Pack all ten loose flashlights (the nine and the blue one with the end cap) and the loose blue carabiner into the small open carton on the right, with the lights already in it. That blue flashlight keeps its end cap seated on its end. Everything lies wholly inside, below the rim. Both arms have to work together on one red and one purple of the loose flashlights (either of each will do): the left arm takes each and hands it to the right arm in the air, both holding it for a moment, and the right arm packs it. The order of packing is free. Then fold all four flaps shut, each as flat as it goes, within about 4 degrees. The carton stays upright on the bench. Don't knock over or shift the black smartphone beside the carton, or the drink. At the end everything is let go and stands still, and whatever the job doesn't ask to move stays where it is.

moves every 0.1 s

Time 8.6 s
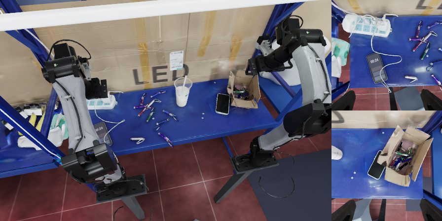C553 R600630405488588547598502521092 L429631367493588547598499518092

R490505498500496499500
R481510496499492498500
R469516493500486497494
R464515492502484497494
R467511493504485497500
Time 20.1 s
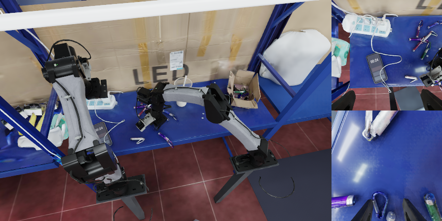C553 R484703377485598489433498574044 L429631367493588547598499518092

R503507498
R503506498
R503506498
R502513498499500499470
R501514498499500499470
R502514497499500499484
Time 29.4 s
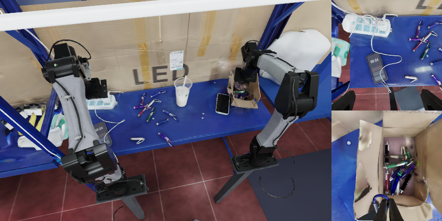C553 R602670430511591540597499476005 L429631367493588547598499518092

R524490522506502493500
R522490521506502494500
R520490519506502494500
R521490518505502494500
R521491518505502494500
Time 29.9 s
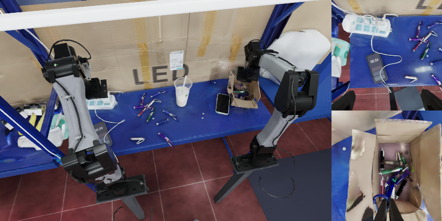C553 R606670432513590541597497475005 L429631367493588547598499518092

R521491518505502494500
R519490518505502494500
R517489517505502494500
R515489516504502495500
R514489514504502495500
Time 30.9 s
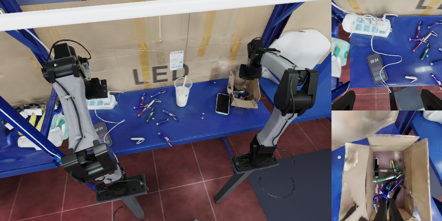C553 R610669436517588544596494474005 L429631367493588547598499518092

R504497504
R502499502
R500500501
hold
hold
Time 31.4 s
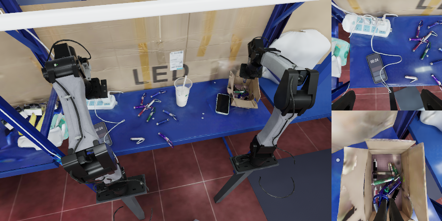C553 R611668437518587545596493474005 L429631367493588547598499518092

hold
R502511505
R505522511499501500500
R508534517
R508541519498501501500
R508542519
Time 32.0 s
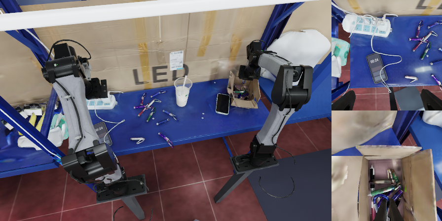C553 R614676443520587544596493472005 L429631367493588547598499518092

R505533513
R502530509
R499527505
R499528504
R498528501
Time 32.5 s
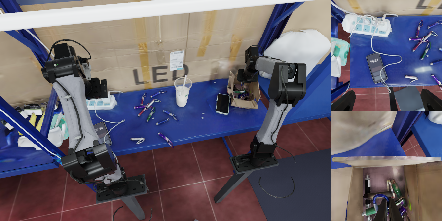C553 R617686448521587545595492471005 L429631367493588547598499518092

R498525500
R497519499
R497517498
R496518497498499502500
R496520495498499503500
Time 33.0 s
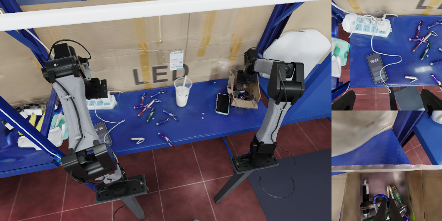C553 R617689450521586546595492471005 L429631367493588547598499518092

R496522494497499503500
R496522494497499503500
R496519495497499503500
R495516494497499503500
R495513493497499503500
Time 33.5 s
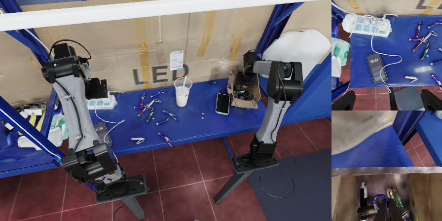C553 R618692451521586546595492471005 L429631367493588547598499518092

R495511493497499503500
R495511492497499503500
R495511492497499503500
R495510493497499502500
R497507496
R498504498
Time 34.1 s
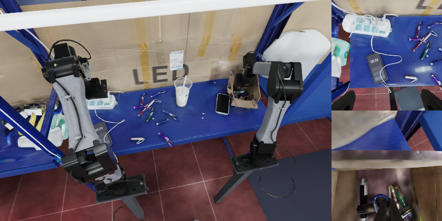C553 R617695449519588544596493472005 L429631367493588547598499518092

R498502498
R499501499
hold
hold
R500500500500500500528
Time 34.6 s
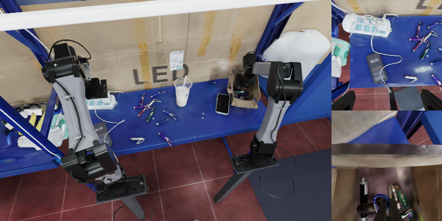C553 R617695449519588544596493472010 L429631367493588547598499518092

R500500500500500500528
R500500500500500500517
hold
hold
hold
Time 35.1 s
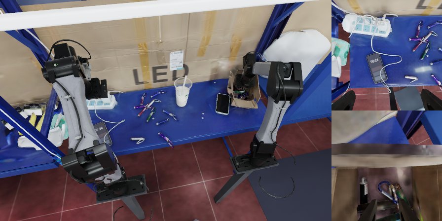C553 R617695449519588544596493472032 L429631367493588547598499518092

R498488496
R497475493
R493454483
R491432475
R493432481504501500500
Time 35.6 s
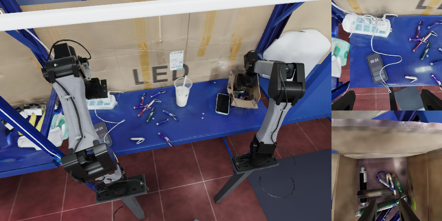C553 R616689444519589541596493472032 L429631367493588547598499518092

R486427477505500500500
R479434467
R469450461498499502500
R464459464498499503500
R462470467498500504500
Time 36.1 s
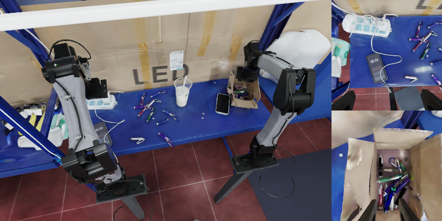C553 R606672436514589543597496476032 L429631367493588547598499518092

R472478474498501503500
R472480475498501503500
R470479474499501503500
R463478471499500504500
R470478475501500503500
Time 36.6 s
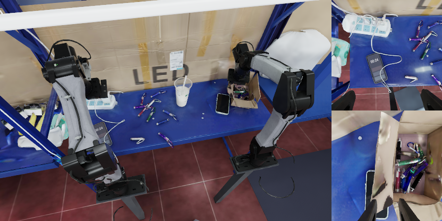C553 R591671429509592539598499480032 L429631367493588547598499518092

R472480474501499503500
R471483473500498503500
R465487470499496503500
R473490472499497502500
R474493471499495501500
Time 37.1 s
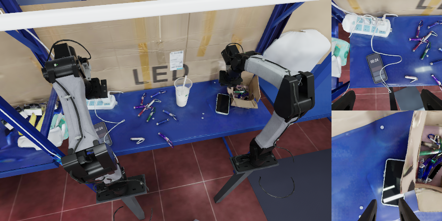C553 R578669422503592540599503487032 L429631367493588547598499518092

R473494471499492501500
R466495469500489501500
R474493474501491501500
R474494476501490502500
R471494478502488502500
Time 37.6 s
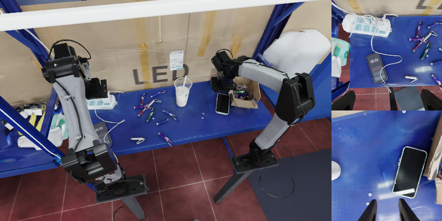C553 R566672414498593537600502501032 L429631367493588547598499518092

R464495476503485502500
R459495476504483503500
R459494478505482504500
R461492481506482504500
R461492482506481504500
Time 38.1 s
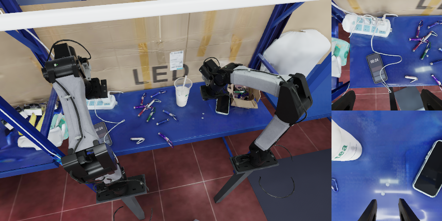C553 R551676405490593535598503522032 L429631367493588547598499518092

R459493481505480503500
R461494482505481503500
R460498481504480503500
R459502481503480502500
R462504482502481501500
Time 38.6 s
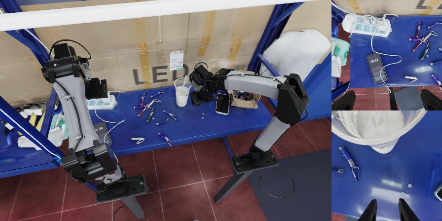C553 R536676397479592534590504544032 L429631367493588547598499518092

R460505481502480501500
R458503482503479502500
R459499484504480503500
R456498484504479503500
R454495484504479504500
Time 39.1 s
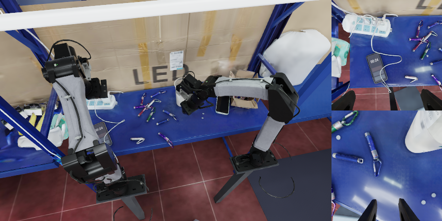C553 R524682389474592528577503564032 L429631367493588547598499518092

R454493486504480505500
R453492485504479505500
R452492484504478505500
R453492484504479505500
R452494482503479505500
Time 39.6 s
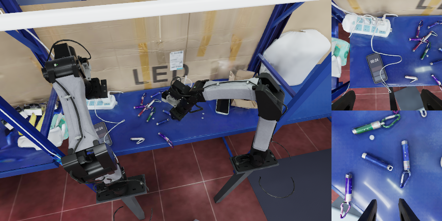C553 R509685382467592521560503580032 L429631367493588547598499518092

R451494481503479505500
R453494481503479505500
R452494480503479505505
R452494479503478505505
R452494479503479505500
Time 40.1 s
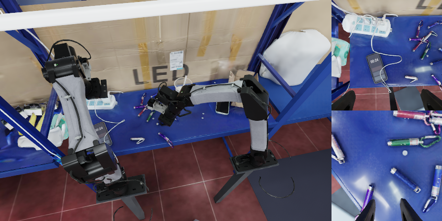C553 R494688376462591514540503592036 L429631367493588547598499518092

R452496478502478505500
R452496477502478504500
R452496476502478504500
R457497475501480503500
R466498476501482501500
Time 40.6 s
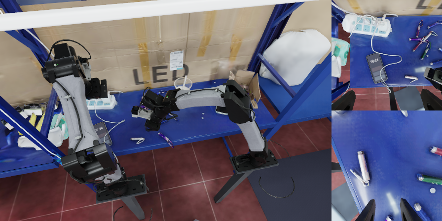C553 R476690369455589507518502598036 L429631367493588547598499518092

R474499478500484500500
R481499481500486499500
R486499483500488498500
R490497485500491498500
R492497485499492499500
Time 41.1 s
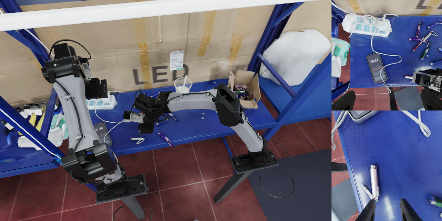C553 R468692366454589502506501600036 L429631367493588547598499518092

R493497485499492499500
R492497486499493499500
R491497486499493499500
R492498486499493498500
R494498486499493498500
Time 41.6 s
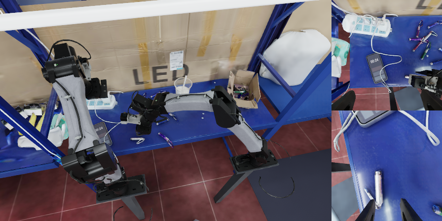C553 R465692364454589500502501600036 L429631367493588547598499518092

R497497488499494498500
R500497489499495498500
R500496490499496499500
R499496490499496499500
R499496490499496499500
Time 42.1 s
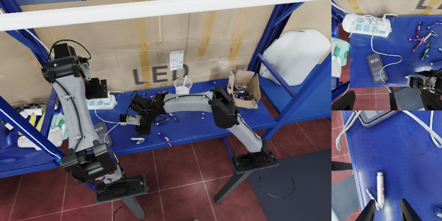C553 R465692363455589499500501600036 L429631367493588547598499518092

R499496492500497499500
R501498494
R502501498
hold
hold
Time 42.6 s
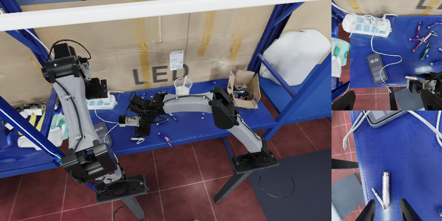C553 R465692361456590497497501600036 L429631367493588547598499518092

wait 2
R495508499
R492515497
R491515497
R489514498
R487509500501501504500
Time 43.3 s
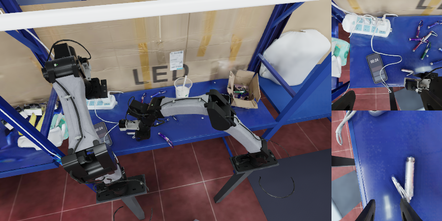C553 R465698360460591496496503600036 L429631367493588547598499518092

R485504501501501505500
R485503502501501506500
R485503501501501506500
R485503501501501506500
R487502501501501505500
